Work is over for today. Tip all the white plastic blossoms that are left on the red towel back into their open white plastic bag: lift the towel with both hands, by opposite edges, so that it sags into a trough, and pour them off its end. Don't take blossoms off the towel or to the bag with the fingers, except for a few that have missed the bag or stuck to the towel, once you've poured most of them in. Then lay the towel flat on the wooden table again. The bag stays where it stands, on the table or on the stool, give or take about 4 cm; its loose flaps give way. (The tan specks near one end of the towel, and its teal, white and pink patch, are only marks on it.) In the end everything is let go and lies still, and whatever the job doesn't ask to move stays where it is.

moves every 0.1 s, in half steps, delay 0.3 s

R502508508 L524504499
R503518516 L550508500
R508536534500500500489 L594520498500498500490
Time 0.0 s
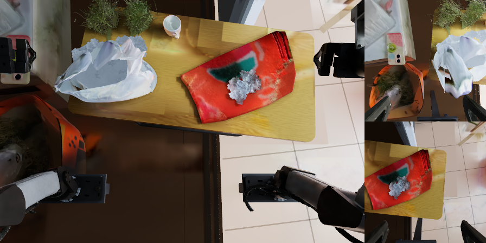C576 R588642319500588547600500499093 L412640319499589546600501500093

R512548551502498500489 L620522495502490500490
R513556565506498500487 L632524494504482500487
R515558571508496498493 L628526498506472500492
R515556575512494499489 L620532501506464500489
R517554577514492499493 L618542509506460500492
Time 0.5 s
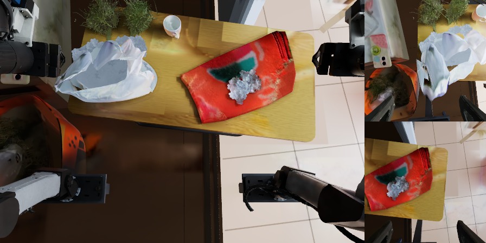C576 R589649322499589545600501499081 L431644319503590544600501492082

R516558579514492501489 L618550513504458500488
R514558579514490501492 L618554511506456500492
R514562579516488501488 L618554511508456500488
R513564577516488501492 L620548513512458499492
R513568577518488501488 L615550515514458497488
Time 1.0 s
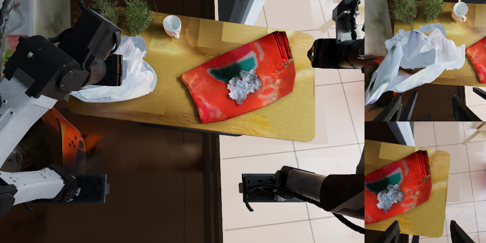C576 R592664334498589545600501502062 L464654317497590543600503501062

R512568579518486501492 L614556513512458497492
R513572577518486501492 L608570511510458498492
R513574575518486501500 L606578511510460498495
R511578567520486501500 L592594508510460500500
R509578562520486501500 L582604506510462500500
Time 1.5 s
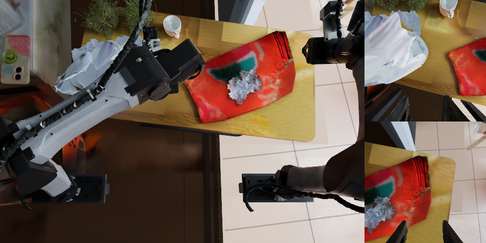C576 R594679344495588548600502507046 L490667318490589544598502517046

R508570554518488499500 L560608507510468502500
R506562550518488499500 L544608508508474502500
R504548540516492499500 L522590509508482502500
R503540530514494501500 L512576509508488502500
R503526524512496501500 L500554506508494502500
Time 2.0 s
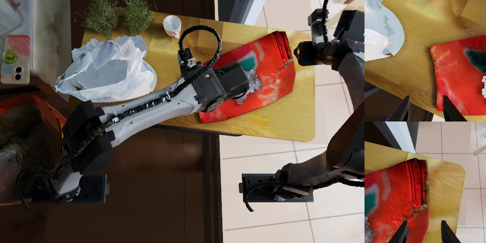C576 R596697353491586551599503513043 L510690318483589543594501535043

R501516518508496500500 L494544504506496506500
R501508514506496500500 L490530502506498508500
R502506510506496500500 L488520501504498510500
R500504508 L482516499503498512500
R500506504 L480514499501498514500
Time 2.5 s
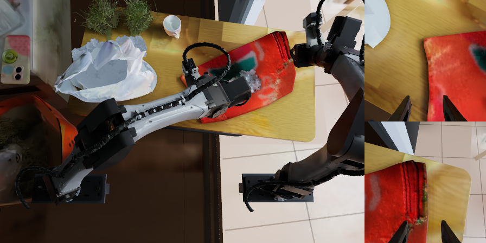C576 R596704356491584554599501514043 L514702319484589543591497541043

R498508502 L480514497501500514500
R498508502 L478514497501500514500
R498506502 L480510497501500512500
R498504502 L482506495500500510500
L488504497500500508500
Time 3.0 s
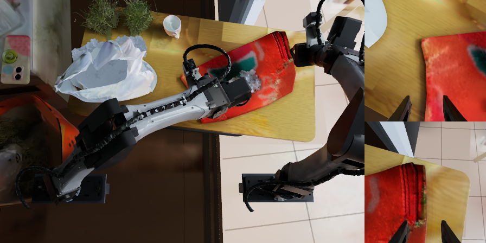C576 R596704357491583556599501515043 L514703319484588545591496541043

L492502498
L496500498
hold
hold
hold
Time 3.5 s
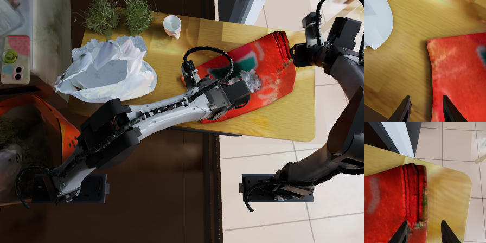C576 R596704358490582556599501516043 L512704319479587545591501541043

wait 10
R498520498 L504518502
R494538498498498500500 L506536502500498498500
R494550498 L506550502
R494544504 L504562500
R496524510506496498500 L502556498
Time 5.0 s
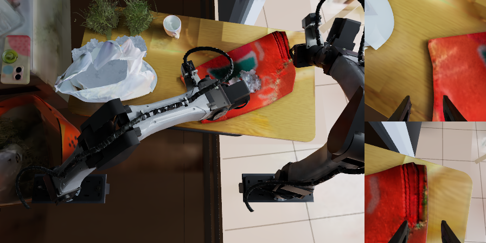C576 R596706357489583555599502516043 L512704319479587545591501541043

R495510514508496498500 L504542500500498500500
R497502512506498498500 L506526500
R498502510 L504518500
R498502506 L502516500
R500502504 L502514500
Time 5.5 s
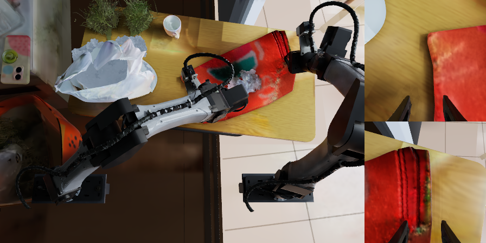C576 R595714356488583554599503517043 L513711319478587545591501542043

R500502504502498498460 L500514500500500500460
R498502504502498498460 L500514500498500500460
R498506500498500498480 L498512500498500500481
R496510494496498498491 L494512500498500502492
R496508494496498498491 L494512500498500502492
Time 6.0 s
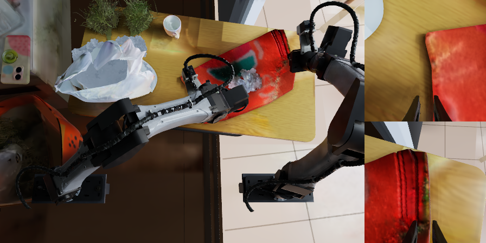C576 R596713357488582557599502517016 L513712319479587545590500543014

R496508494496498498491 L494510498498500504492
R496508494 L496510498
R496508494 L496508498
R496508494 L496508500
R496508494 L496506498
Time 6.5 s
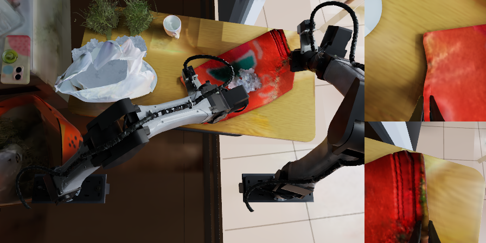C576 R596713358489581557599501517010 L513712319480587545590499543009

R496506494 L496506498
R496506494 L496506498
R496506494 L496506498
R496506494 L496506498
R496506494 L496506498
R496506494 L496506498
R496506494 L496506496
R496506494 L496506496
R496506494 L496506496
R496506494 L496506498
R496504494 L496506498
R498504496 L496506498
R498502498 L496506498
R498502498 L496506498
R498488498502498502491 L498488498
R498474498506498502491 L500468500
R490444494514496507491 L508432504496502502492
R484412489522494509491 L516396507498502498492
R478378489523492515491 L522364511505502488492
R472348497527488519491 L523344519515500477492
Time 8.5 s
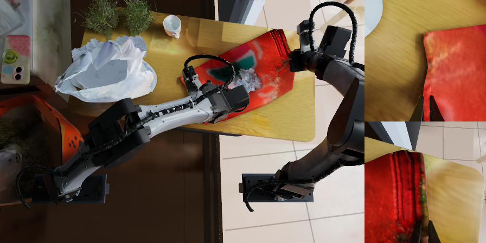C576 R596713358490582557599501517010 L513712319478587545590501543009

R468328501527486525491 L515330519522500467492
R470316503525486527491 L509302516530500457492
R476304503523490529491 L499274518538500452492
R480294507523492529491 L489268516542500450492
R463298516525498527491 L451292522542504456492
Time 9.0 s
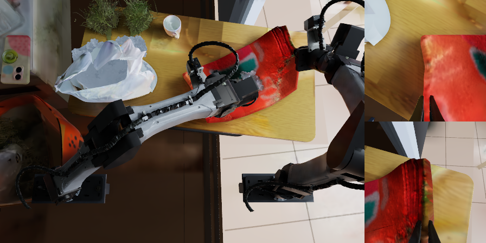C576 R593698354482577561598507520010 L517697318482588543590497543009

R441306525527500527491 L422318533540506464492
R413336530525504527491 L394350545535508474492
R396354539525506527491 L385364559533510477492
R394374541525510523491 L375388562529512483492
R400382546525514521491 L373402562527514487492
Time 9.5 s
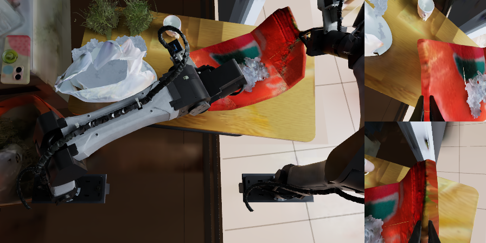C576 R582672355465571561594524526010 L508665320506581558584465541009

R408388552529520517491 L371410564526514491492
R413390560531522515491 L371414562528514493492
R415398566533524516491 L369418562528512493492
R417404572531524515491 L369420562528512495492
R415412574531524517491 L369420564530512495492
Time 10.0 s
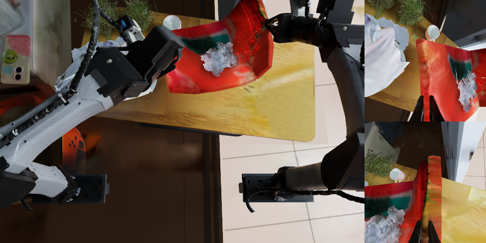C576 R557666357455568558589535528010 L485660329513580559584460537009

R415414574531524517491 L369422562532512497492
R413410574531524517491 L369424562532512497492
R411406574533524520491 L371420562534512500492
R410404576533522522491 L373418564536514502492
R411404574533522522491 L373418564538514504492
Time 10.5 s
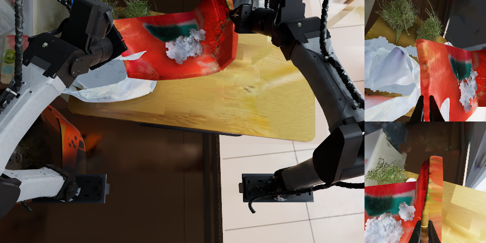C576 R534667363454566560588540525010 L459660339516581557585459534009

R409402574533522524491 L375420568538516504492
R405400574533520524491 L379420573538518506492
R409400570533520526491 L387416573540520506492
R415398568533520526491 L391412569540518508492
R431400563531518525491 L403412562540518510492
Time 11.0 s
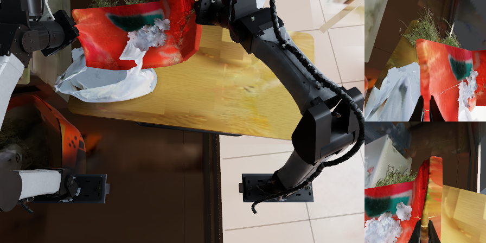C576 R510668370454563562588543522010 L432661347519581556584457533009

R439398561529518525491 L413412556538516512492
R455398556527516525491 L430416547536514512492
R468400551527516523491 L438416541536512512492
R486404543525516521491 L455418532534512512492
R494404540523516519491 L467420529532510511492
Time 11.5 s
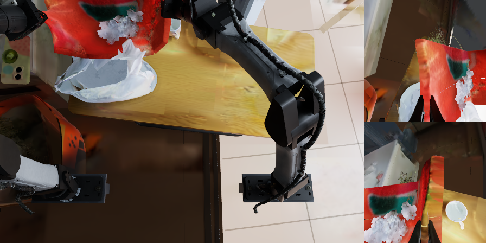C576 R489668375451558565586547522010 L412660356523579558585455528009

R504402538523514519491 L477420523532508511492
R510402539523514519491 L483420521532508511492
R514404537523514519491 L485422519532506509492
R514404537523514519491 L485422519532506509492
R514402537523514519491 L485422519530506509492
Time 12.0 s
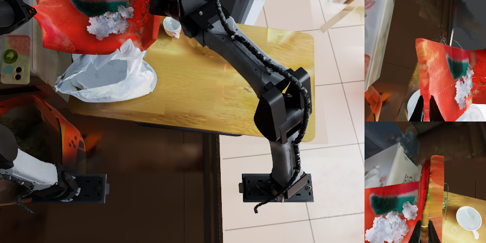C576 R483668377451557566585548521010 L406660359524578558586455525009

R514402537523514519491 L485422519530506509492
R514410535523512517491 L489428518528504509492
R513430527519510515491 L495444512522504507492
R511446519514506511491 L500460504516502505492
R506454510512504509491 L502470498510502502492
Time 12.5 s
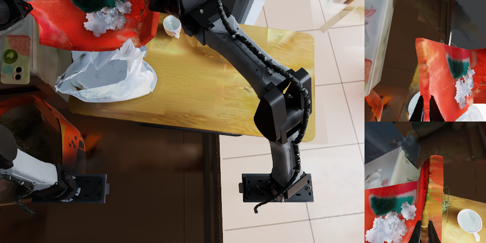C576 R483664379452554569585549521010 L405656360523575562587455522009

R504460504510502508491 L504484496
R502466502508502506491 L504496496
R502472500506500504491 L504506498
R502480500 L504508496
R502490500 L504508496
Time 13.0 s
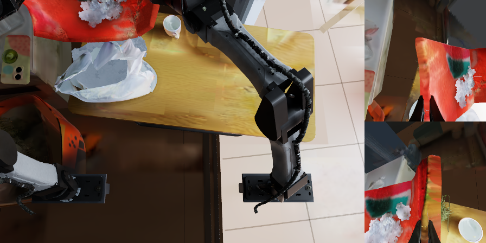C576 R485659382452548573583551521010 L404650361522569569588456516009

R502494502 L504508496
L504508496
L504508496
L504508496
L502508496
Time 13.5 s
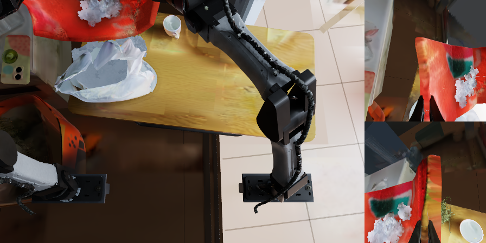C576 R485657382452546574583552522010 L404649361522569569589456516009

L502508496
L502508496
L502506498
L502506498
L502506498
L502504500
L502504500
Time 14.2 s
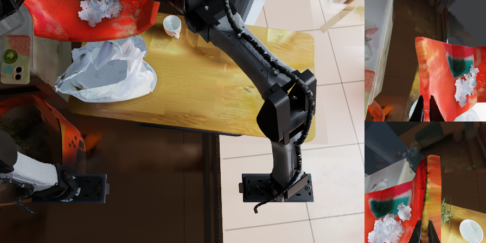C576 R485657382451546574583552522010 L404650361522570568588456516009

L502504500
hold
R500504498504500502491 L502506500504500500492
R500508496508500502491 L502510496508500502492
R502518492516500505491 L502518492516500505492
R500522492522500505491 L503514488526498507492
R498516490530502507492 L503500486534498510492
R494502492534502510492 L500488490540500510492
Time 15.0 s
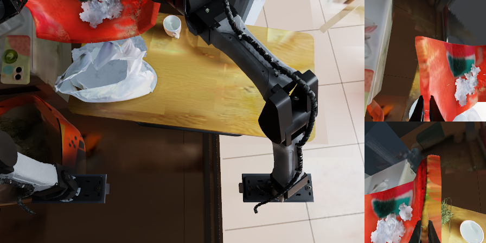C576 R485657381451544575582552523009 L405652361522570568588456516009

R494484492536502510492 L498478496540500510492
R492474490534502510492 L496476500536500510492
R495470488532502507492 L496476500534498510492
R495476486530502507492 L496476496532498509492
R495482484526502505492 L496478492530498509492
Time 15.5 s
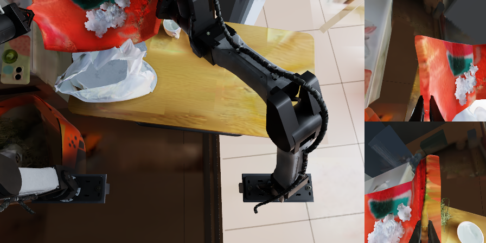C576 R487664378449534579580552530009 L407657355521561576589457511009

R495486484524502505492 L496478490528498507492
R497486482524502505492 L498480490528498507492
R497486478524502505492 L499482488528498507492
R497488476522502505492 L499482486526498507492
R495490476522502507492 L499482486526498507492
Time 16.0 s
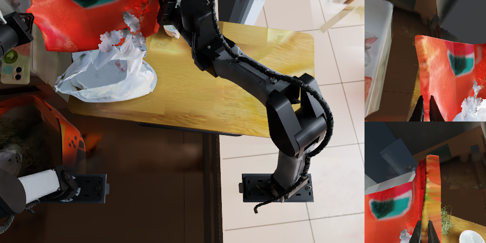C576 R488662376448520583578550537009 L407657352519551584591459505009

R495490478522502507492 L499482486526498507492
R495492478520502505492 L499484486526498507492
R495494480516502505492 L498486492522498505492
R493494484514500503492 L498486494520500505492
R493496488508500502492 L496486500514500503492
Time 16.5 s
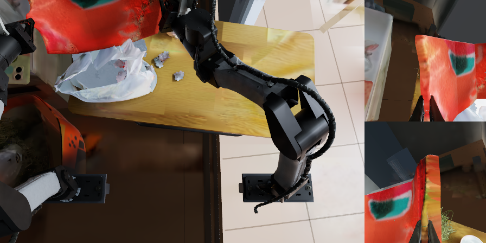C576 R489661372448508585577547543009 L408656348517542589592461500009

R490498490 L496488500512498503492
R490502490 L496492500508498502492
R490508490 L496494500508498502492
R490510490 L496496500506498502492
R492510492 L496496500506498502492
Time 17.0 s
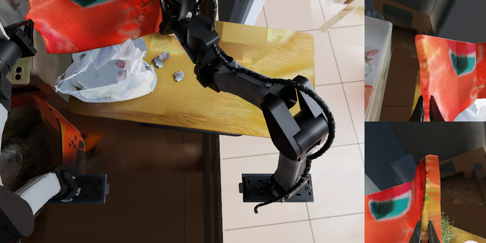C576 R489659371448501586576546546009 L408655347517536592593463498009

R494510496 L496494500506498502492
R496508498 L496492500506498500492
R496508498 L496490502
R498508500 L496492502
R498510500 L496494502
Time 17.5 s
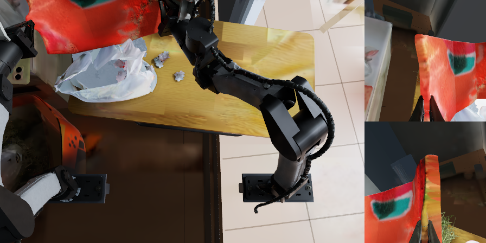C576 R488659370449500586576546546009 L409656346517535592593463497009

R498510500 L496494502
R496510498 L496494502
R496510498 L498494502
R496510500 L496494502
R498510500 L498494502
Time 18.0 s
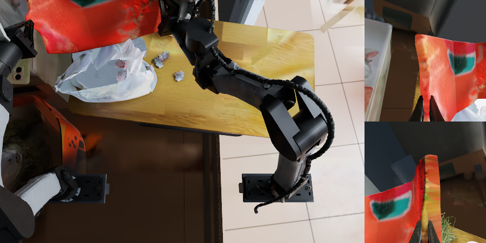C576 R489659370449499586576546546009 L408656346517534592593463497009

R498510500 L498494502
R498510500 L498494502
R496510498 L498494502
R498510500 L498496502
R498510500 L498496502
R500510500 L498496502
R498510500 L500496502
R498508500 L500496500
R498508500
R498500506492500496492 L498490506496500500492
R498492510488500495492 L495482512490500500492
R497474518476500493492 L497464522476500495492
R499458524466500490492 L497452532466500492492
R539462514463502484492 L535462522462500492492
R580482498459502480492 L574488501458500492492
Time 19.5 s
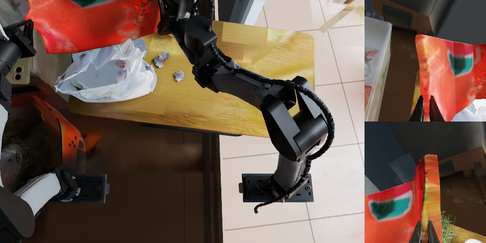C576 R488659371449503586577547544009 L408654347517536592592462498009

R605514481459502478492 L601520481458498490492
R607526475465500478492 L601532473460496492492
R581528474475500485492 L571536471466492494492
R557522477483498487492 L549526472474492499492
R527512485490496494492 L521514477482494501492
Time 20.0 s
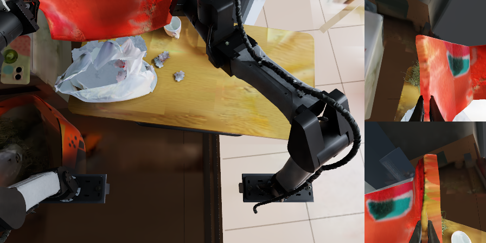C576 R499648373453521586581549532009 L420642352522547585590457500009

R510502492496494496492 L505506482490494504492
R502498494 L497502488494496504492
R502494496 L498500492496498504492
R502494496 L498500492496498504492
R502494496 L498500494496498504492
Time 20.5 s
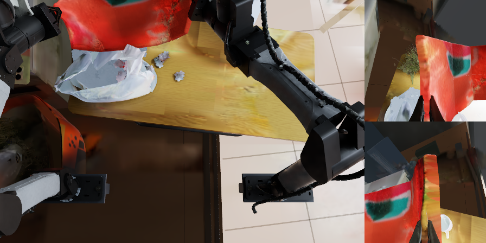C576 R509652371455532584584548526009 L429646349523556580589455506009

R502494498 L498498494
R502494498 L500496496
R502496500
hold
hold
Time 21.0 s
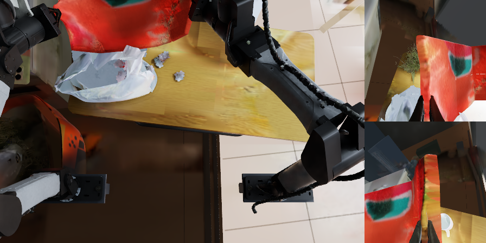C576 R509651370454533583583548527009 L429646348521557579589456508009

hold
hold
R526500495500502496492 L524500495498502500492
R550500490496504494492 L550498490496502500492
R597500478492504490492 L593498478492500498492
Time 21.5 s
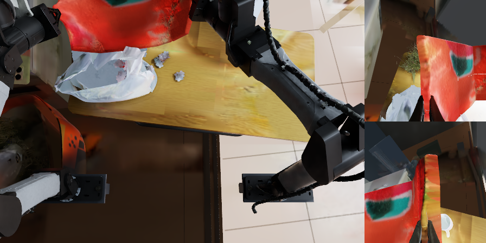C576 R509651370454532583583548528009 L429646348521558579589456509009

R628496470491504488492 L624500470490500496492
R644500462489504485492 L638508460486496495492
R642502458489502483492 L636518458482494495492
R634508458489500483492 L630530458478492497492
R630514458489498483492 L628544462476492499492
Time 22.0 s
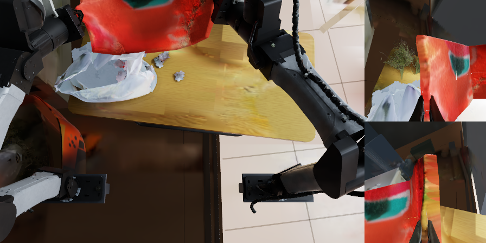C576 R526650367459537583586545522009 L446643345524557578589455505009

R630520456487496483492 L628560464474490503492
R628522456487494483492 L628562462474488505492
R626526458487494483492 L628566462474488509492
R624530460489494483492 L626570464473488511492
R618542463487492481492 L618584465473488515492
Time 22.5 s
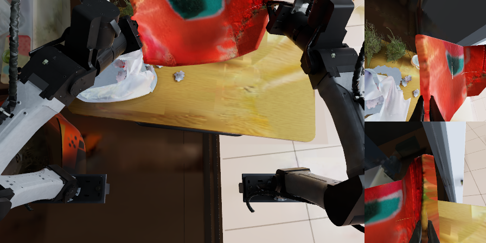C576 R559650359469547583592538513009 L478641337530559575586450505009

R616548467487492481492 L610596465473486519492
R599564474487492479492 L589614470471486527492
R589580484485492479492 L575624475473484531492
R562606497483494479492 L543648482470486541492
R546626504483496481492 L517668487470486549492
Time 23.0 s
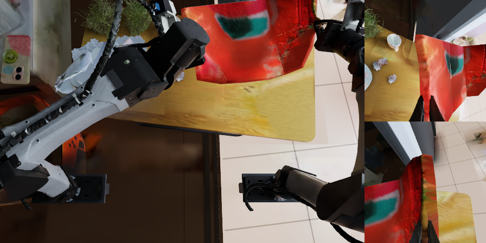C576 R589656350479557579596528506009 L510647330530566569586450510009

R527638513483498479492 L488680493471488555492
R525638523487502477492 L472680499473488557492
R523634527487504475492 L462676500477490557492
R523632531487506473492 L460670502479492555492
R523612529489506475492 L454652500482492551492
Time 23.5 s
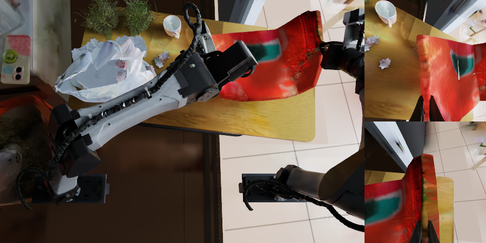C576 R601678346484569571598518504009 L525670328517580558593467519009

R523594527491506478492 L450636498486494547492
R519582523489504481492 L446620496490496540492
R507586518485500487492 L446612496494500536492
R497580514484496491492 L444608495495500532492
R485574513484492497492 L450608496497502530492
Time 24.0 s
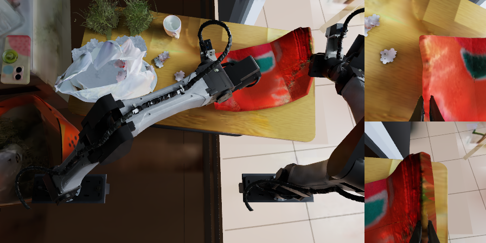C576 R606700349496576565600507498009 L526695329500587549596486524009

R471560511486488501492 L458594498497502526492
R466550508488486503492 L462582500497502524492
R462538508490484504492 L466566502497502522492
R460532506492484506492 L466558502497502522492
R460530506492484506492 L466554500497502520492
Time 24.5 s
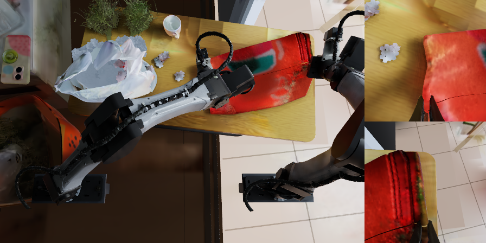C576 R612709350506580559600500491009 L522705328495588548596492525009

R460530506494484506492 L466554500497502520492
R460530506494484506520 L466556500497502520520
R460530506494484506520 L466552500497502522520
R466524504494488508515 L468548497495500520516
R494508500498504508500 L471540487491498516500
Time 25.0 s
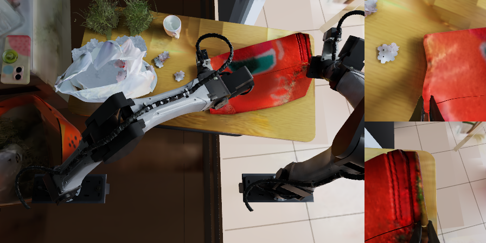C576 R611710350506581559600498492011 L522706328495587549597492525010

R506502498498510506500 L477526483492496510500
R508502498498512506500 L485510485494496506500
R510502498498510504500 L489506487494498504500
R508502496498510504500 L489506487494498504500
R506502498500506502500 L491504488494498504500
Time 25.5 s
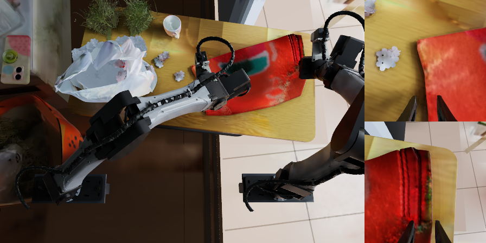C576 R605713351499582557600500503028 L520712330490586550597498523028

R506502498 L491504488494498504500
R504500498 L492504490
R504500498 L494504492
R504500498 L494504492
R504500498 L496504492
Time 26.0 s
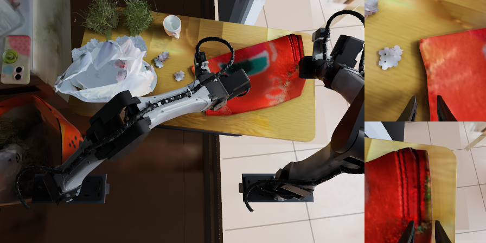C576 R605713351498582557600502500028 L520712329489586549597499524028

R504500498 L498504494
R504500498 L500504494
R504500498 L502504496
R504500498 L504504496
L504502498
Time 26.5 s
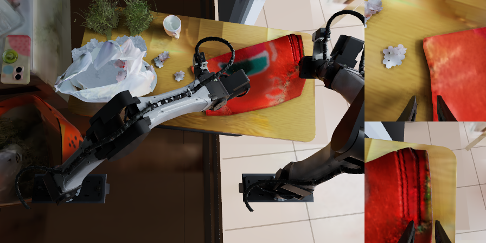C576 R605713351498582557600502500028 L518712329487587548597501525028

L506502498
L506502498
L506502500
L506502500
L504502502
L504502502
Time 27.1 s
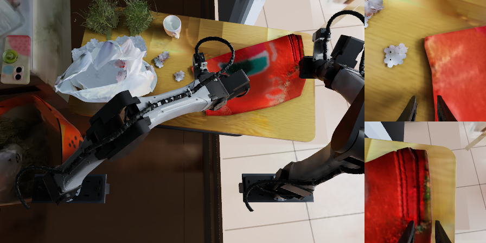C576 R605714351498582557600503499028 L518712328486587548597502525028

L504502502
L504502502
L504502502
L504502502
L504502502
L504502502
R500486500 L504488502
R500470500 L504474502
R498444500 L500450506500500498505
R498418502 L493430512500500498505
R487404511504492498500 L473434531498500496507
R477404515508484498500 L452440552498498494505
R459424512506474500505 L433452565496498492508
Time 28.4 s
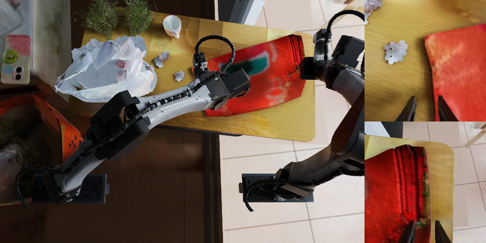C576 R606712349499584555600502498028 L518711327486589544597503524031

R444442507504466502505 L429452569496498490505
R429448511506460502500 L445456562501502488505
R421444514510456502500 L461470554503504488500
R423440517512454503500 L480486539506504490500
R425436521514454503500 L489502532510504492500
